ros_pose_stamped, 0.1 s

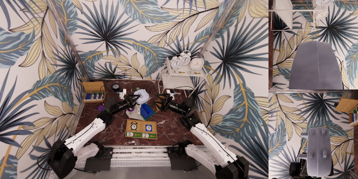R 261 -94 334, 48 88 0, 0 0 -100, 79. L 274 26 325, 48 -88 0, 0 0 100, 39. Camera -94 68 887, 62 -3 -79, -1 -100 3
right_pose: {position: {x: 0.2610, y: -0.0943, z: 0.3342}, orientation: {x: -0.685, y: 0.172, z: -0.175, w: 0.686}}
right_gripper: {position: 0.0789}
left_pose: {position: {x: 0.2743, y: 0.0259, z: 0.3246}, orientation: {x: 0.685, y: 0.176, z: 0.176, w: 0.684}}
left_gripper: {position: 0.0391}

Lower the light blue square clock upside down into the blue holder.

right_pose: {position: {x: 0.2655, y: -0.0863, z: 0.3343}, orientation: {x: -0.683, y: 0.175, z: -0.179, w: 0.686}}
right_gripper: {position: 0.0794}
left_pose: {position: {x: 0.2743, y: 0.0259, z: 0.3247}, orientation: {x: 0.685, y: 0.176, z: 0.176, w: 0.684}}
left_gripper: {position: 0.0240}
